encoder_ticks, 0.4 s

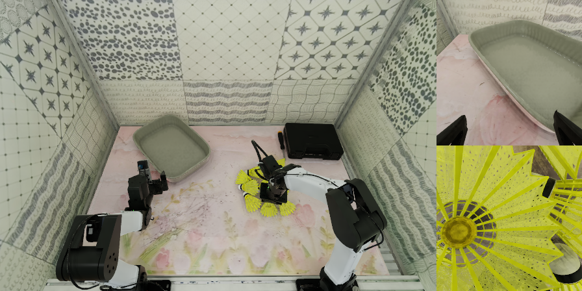R joints 26 104 64 -41 1 36, 316 -158 15, 14 4 -99, -17 -98 -6, 30. L joints 0 86 23 41 -4 -4, 393 316 89, 92 6 -39, 8 -100 4, 91. Camera -104 49 878, 64 0 -77, -1 -100 0
2342,3228,2782,1578,2062,2454,30,2044,3021,2314,2510,2006,2006,91

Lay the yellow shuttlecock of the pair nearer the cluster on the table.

2376,3167,2826,1471,2061,2483,17,2044,3021,2314,2510,2006,2006,91
